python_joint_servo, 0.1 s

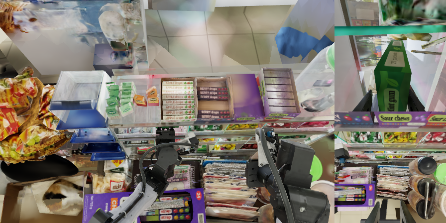R joints -14 77 99 -83 -6 -12, 276 -258 460, 50 0 -87, 0 -100 0, 26. L joints -36 105 54 38 -33 83, 458 -10 327, 98 -4 -18, -18 1 -98, 46. Camera 140 -11 1132, 41 -1 -91, -3 -100 -1
right.servo_j([-0.245, 1.343, 1.725, -1.455, -0.110, -0.211])
right.gripper.move(0.026)
left.servo_j([-0.637, 1.827, 0.945, 0.655, -0.573, 1.453])
left.gripper.move(0.046)

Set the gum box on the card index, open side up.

right.gripper.move(0.027)
left.servo_j([-0.639, 1.843, 1.009, 0.633, -0.620, 1.451])
left.gripper.move(0.047)
